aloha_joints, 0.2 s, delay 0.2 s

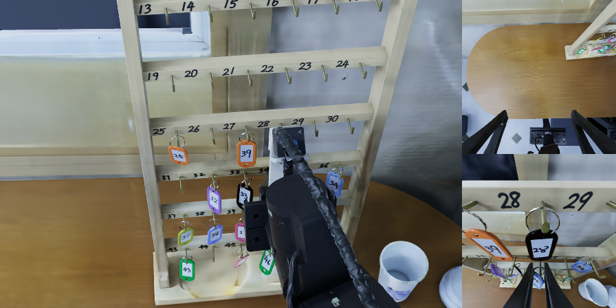R joints 25 94 76 -5 17 7, 479 -58 284, 92 11 -37, 12 -99 1, 17. L joints 14 77 99 -84 6 12, 272 278 321, 48 1 -88, 1 -100 -1, 93. Camera -4 4 949, 62 -1 -78, 0 -100 1
[0.241, 1.338, 1.720, -1.466, 0.102, 0.209, 1.00, 0.441, 1.641, 1.325, -0.081, 0.297, 0.116, 0.18]

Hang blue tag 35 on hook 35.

[0.241, 1.338, 1.720, -1.466, 0.102, 0.209, 1.00, 0.451, 1.636, 1.317, -0.081, 0.320, 0.131, 0.14]
